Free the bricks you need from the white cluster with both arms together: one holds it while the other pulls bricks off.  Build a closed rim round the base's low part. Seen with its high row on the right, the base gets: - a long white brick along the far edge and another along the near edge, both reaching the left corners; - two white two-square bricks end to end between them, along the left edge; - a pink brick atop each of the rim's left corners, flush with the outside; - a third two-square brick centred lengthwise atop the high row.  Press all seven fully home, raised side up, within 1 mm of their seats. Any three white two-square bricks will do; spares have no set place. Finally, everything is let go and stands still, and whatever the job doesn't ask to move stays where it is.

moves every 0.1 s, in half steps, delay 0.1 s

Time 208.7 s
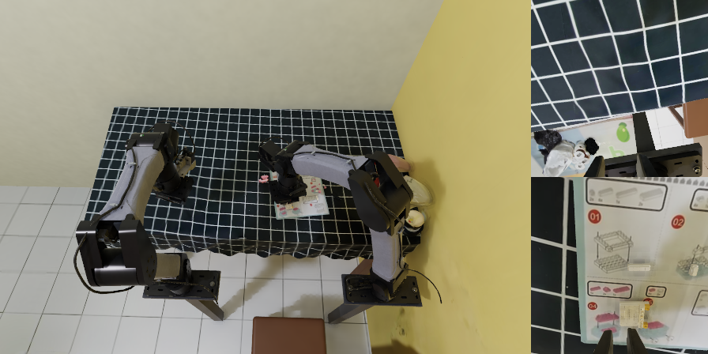C558 R514712354499600501598501520012 L437687343500600499596499472025

R504520498496498496500
R504520498496498496500
R504518498496498496500
R506520498496498496500
R506520498494498496500
R506520498494498494500
R504518498496498496500
R506518498496498496500
R506518498496498496500
R506518498496498496500
R504518498496498496500
R506518498496498496500
R504518498496498496500
R504518498496498496500
R504518498496498496500
R504516498496498496500
R504516498496498496500
R504512500
R504508500
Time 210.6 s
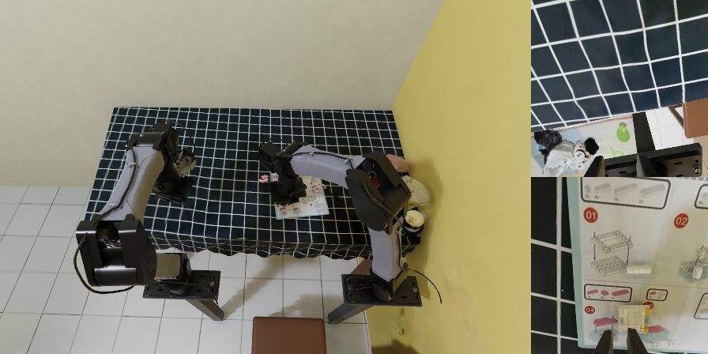C558 R514714354500600500598500520012 L437687343500600499596499472025

R502506500
R504508500
R502508500
R502512502
R504512502
R504514502
R504514502
R504516502
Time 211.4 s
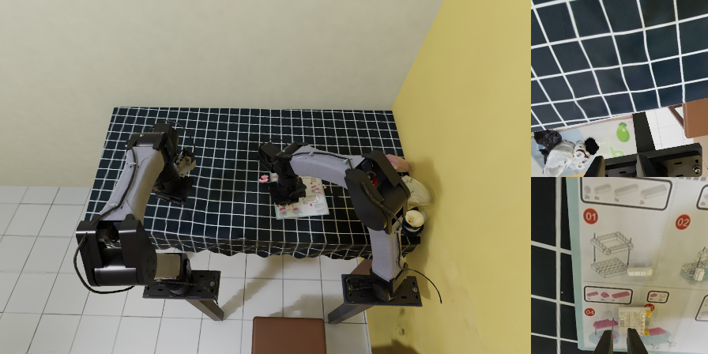C558 R514714354500600500598500520012 L437687343500600499596499472025

R504516500
R504516500
R504512500
R504512500
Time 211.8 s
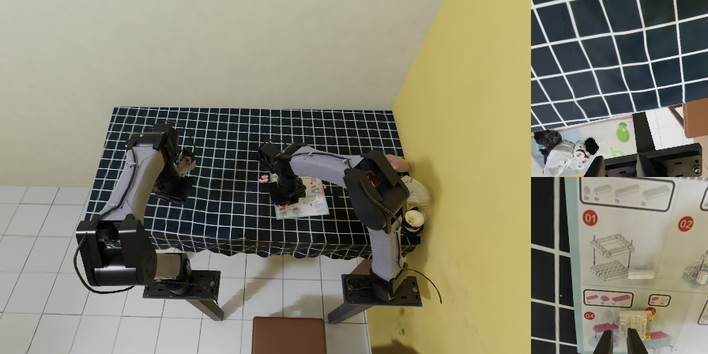C558 R514715354500600500598500520012 L437687343500600499596499472025

R504510500
R504510500
R506510500
R506510500
R506510500
R506510500
R506510500
R504510500
R502506500
hold
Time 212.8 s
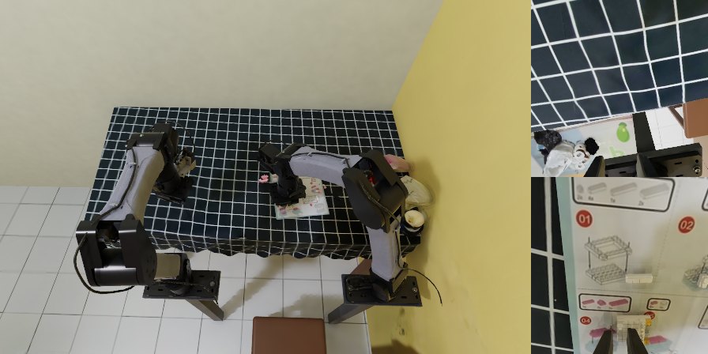C558 R514716354501600499598500520012 L437687343500600499596499472025

hold
hold
R500498500500498500493
R500498500500498500493
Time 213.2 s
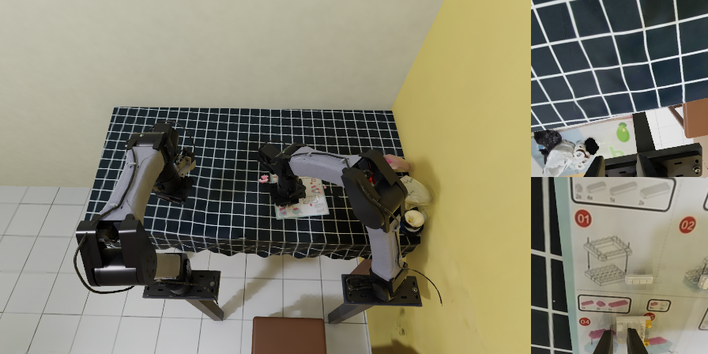C558 R514716354501600499598499520010 L437687343500600499596499472025

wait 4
R502502500
R502506498
R501506490496500498500
R501506484494500500500
R501506478490500499500
R500508470488498499500
R500506472488498499500
R502506474490500499500
R503506480490500499500
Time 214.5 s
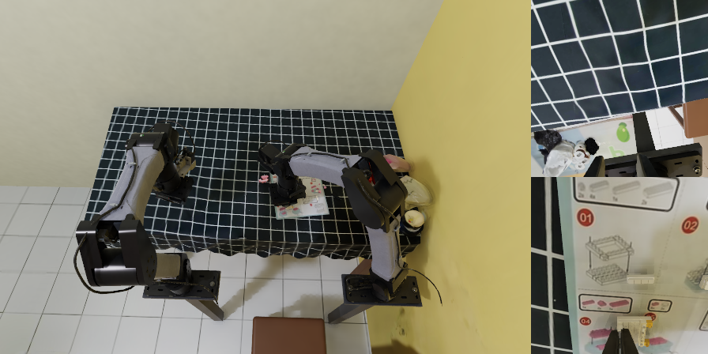C558 R514716354500600499598500521003 L437687343500600499596499472025

R505506486494500498500
R504506492496500498500
R504506496498500498500
R504506500500502498500
R504506498
R504506498
R504506498
R502506498
R502506498
R502506498
R502506498
R502506498
R502506498
R502506498
R502506498
R514504501500502494500
R522504503503502490500
R526504505503502488500
R526504505503502488500
R524504505503502490500
R522504503503502490500
R516504503502502492500
R510502501500500496500
R504502500
R500502500500500500500
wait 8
R516504499500502492500
R526504500501502488500
R534504502501502484500
R534504502501502484500
R530504502501502486500
R528504502501502488500
R522504499501502490500
R514502499500502494500
R508502498500500496500
R502502498500500498500
R500502498
hold
hold
hold
hold
R507504482494500496500
R512504469488498493500
R516506459482498493500
R518506461482500491500
R518506467486500491500
R516506469486500493500
R513504477490500493500
R511504483492500496500
R509504486494500496500
R506502492498500498500
R502502498
R502502500500500498500
hold
hold
hold
hold
R502504498
R504508496
R504512494498500496500
R506514492
R509514490496500496500
R508514492496500496500
R509514490496500496500
R509514490496500496500
R509514490496500496500
R509514490496500496500
R509514490496500496500
R509514490496500496500
R506512492496494496500
R506510492496486496500
R506510494498486496500
R506510494498490496500
R504510494498506496500
